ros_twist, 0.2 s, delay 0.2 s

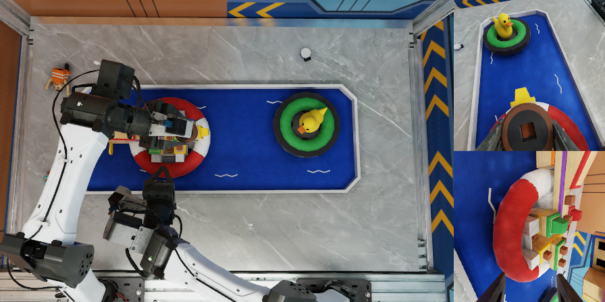R 306 143 95, 75 4 -66, 66 -5 75, 52. L 411 85 171, -8 -77 -63, -99 15 -7, 51. Camera 301 -10 860, 10 -1 -100, 1 -100 1

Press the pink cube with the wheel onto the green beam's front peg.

right_twist: {linear: {x: -0.001, y: -0.003, z: -0.003}, angular: {x: 0.00, y: 0.00, z: 0.00}}
right_gripper: {position: 0.052}
left_twist: {linear: {x: -0.008, y: -0.009, z: 0.019}, angular: {x: -0.03, y: 0.02, z: 0.01}}
left_gripper: {position: 0.010}
